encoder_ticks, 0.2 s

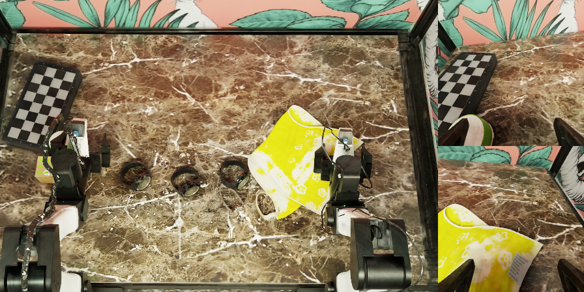R joints 0 89 21 39 10 -4, 372 -334 68, 86 -19 -47, -13 -98 16, 92. L joints 1 86 24 38 0 7, 390 312 103, 91 1 -41, -4 -99 -11, 92. Camera -129 -21 1383, 36 0 -93, 0 -100 0
2045,3063,2286,2493,2162,1999,92,2064,3030,2320,2483,2048,2130,92

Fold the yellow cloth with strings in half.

2055,3044,2291,2443,2186,2032,52,2064,3030,2320,2483,2048,2130,92
